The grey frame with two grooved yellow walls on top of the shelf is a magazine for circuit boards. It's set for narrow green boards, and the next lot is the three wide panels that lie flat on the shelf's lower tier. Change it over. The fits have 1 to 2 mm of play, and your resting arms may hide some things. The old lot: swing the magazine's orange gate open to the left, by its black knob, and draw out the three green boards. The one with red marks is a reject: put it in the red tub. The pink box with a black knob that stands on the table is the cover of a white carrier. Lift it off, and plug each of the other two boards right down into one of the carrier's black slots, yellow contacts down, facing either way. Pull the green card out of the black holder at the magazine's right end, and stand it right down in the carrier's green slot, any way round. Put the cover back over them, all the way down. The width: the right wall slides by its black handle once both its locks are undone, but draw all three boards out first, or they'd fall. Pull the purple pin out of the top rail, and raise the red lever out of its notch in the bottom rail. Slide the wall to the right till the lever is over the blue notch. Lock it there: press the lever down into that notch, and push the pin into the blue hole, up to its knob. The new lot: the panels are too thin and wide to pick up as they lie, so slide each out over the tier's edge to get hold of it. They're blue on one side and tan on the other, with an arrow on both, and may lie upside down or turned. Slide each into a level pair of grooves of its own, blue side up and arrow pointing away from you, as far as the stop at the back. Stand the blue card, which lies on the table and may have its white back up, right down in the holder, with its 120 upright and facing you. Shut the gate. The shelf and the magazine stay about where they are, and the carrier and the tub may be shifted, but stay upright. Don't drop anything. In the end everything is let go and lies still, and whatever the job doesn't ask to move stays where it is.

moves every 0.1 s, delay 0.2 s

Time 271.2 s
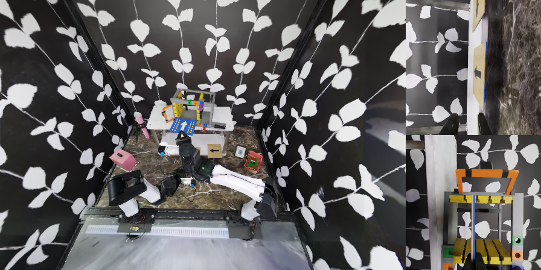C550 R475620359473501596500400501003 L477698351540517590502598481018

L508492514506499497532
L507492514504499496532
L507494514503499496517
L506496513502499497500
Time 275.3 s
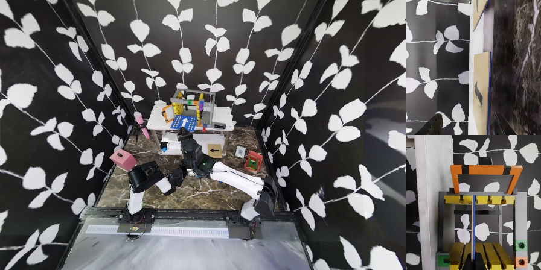C550 R476619364471500596500400500003 L483701367537512592502599486050

L499503499
hold
hold
hold
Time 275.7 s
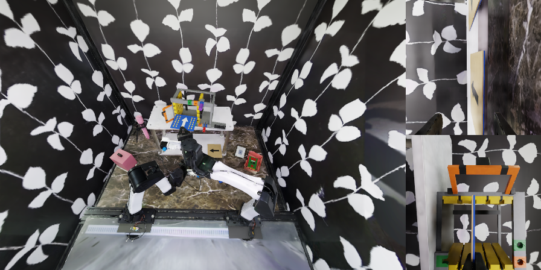C550 R476619364471500596501400500003 L483703367537514592500599485050

hold
R500499501 L501500504
R501499502 L503500508
R501499503 L505501513
R501500504 L506502515
R500500503 L507503515
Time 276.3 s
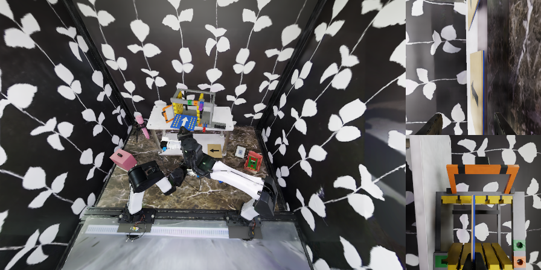C550 R476619365471499596501400500003 L483702368537514592499599485050

L507504514
L506503509
L503503505
L502502501500501500460
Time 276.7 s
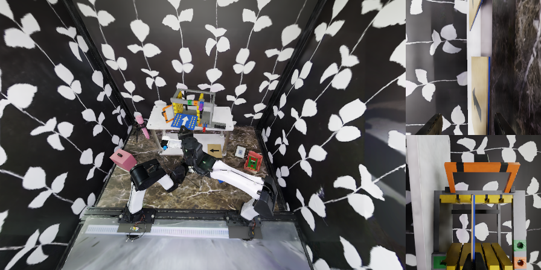C550 R476619366471499596501400500003 L485703372536513592500599486050

L502502501500501500460
L501501501500501500469
L501500502500501500489
L501499502
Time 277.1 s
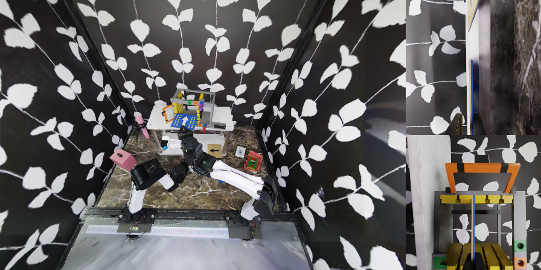C550 R476619366471499596501400500003 L485703373537514592499599485006

hold
hold
hold
hold
